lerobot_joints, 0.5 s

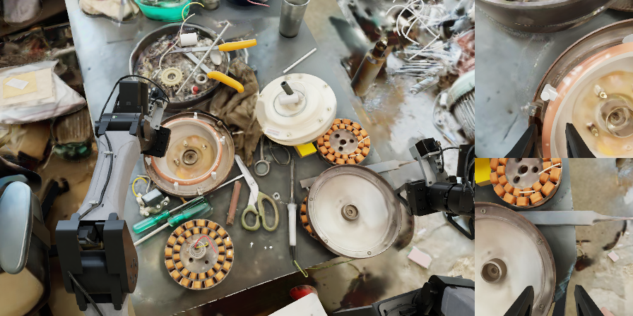R joints -23 61 36 -41 -17 -16, 234 -350 91, 45 14 -88, -3 -99 -17, 43. L joints -15 137 118 -50 3 14, 527 158 56, 32 -14 -94, -50 -86 -5, 31. Camera 77 84 924, 37 -11 -92, -28 -96 0
{"right_j1.pos": -23.2, "right_j2.pos": 61.4, "right_j3.pos": 35.6, "right_j4.pos": -41.2, "right_j5.pos": -17.0, "right_j6.pos": -15.8, "right_grip.pos": 47, "left_j1.pos": -15.4, "left_j2.pos": 137.0, "left_j3.pos": 118.2, "left_j4.pos": -50.4, "left_j5.pos": 3.3, "left_j6.pos": 14.3, "left_grip.pos": 34}

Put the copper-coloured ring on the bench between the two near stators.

{"right_j1.pos": -25.4, "right_j2.pos": 60.6, "right_j3.pos": 46.2, "right_j4.pos": -56.0, "right_j5.pos": -17.2, "right_j6.pos": -19.5, "right_grip.pos": 65, "left_j1.pos": -15.5, "left_j2.pos": 136.9, "left_j3.pos": 118.2, "left_j4.pos": -50.0, "left_j5.pos": 2.6, "left_j6.pos": 13.6, "left_grip.pos": 32}
